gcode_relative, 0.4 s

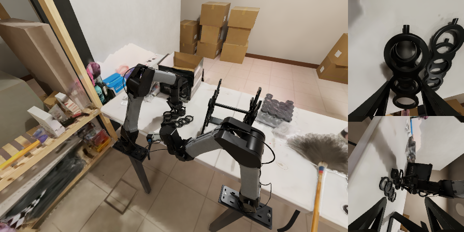R 154 155 125, 74 62 -28, 20 19 96, 78. L 357 207 53, -1 -1 -100, -53 -85 2, 60. Camera -276 -107 706, 63 32 -71, 45 -89 0

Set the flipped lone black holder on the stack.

T1 G91 G1 X0.0 Y0.0 Z0.0 A0.0 B0.0 C0.0 S78.2
T2 G91 G1 X0.6 Y0.2 Z0.3 A0.0 B0.0 C0.0 S48.4
